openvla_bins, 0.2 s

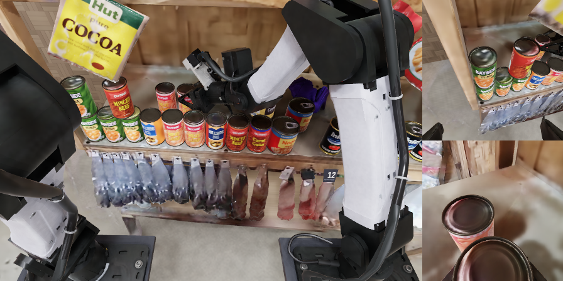R -65 -130 695, -79 -10 60, 52 -63 58, 54. L -336 -65 430, 28 -29 91, 95 22 -22, 85. Camera 494, 0 -67 -74

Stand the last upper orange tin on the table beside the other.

125 115 118 135 126 131 182 128 128 128 128 128 128 239
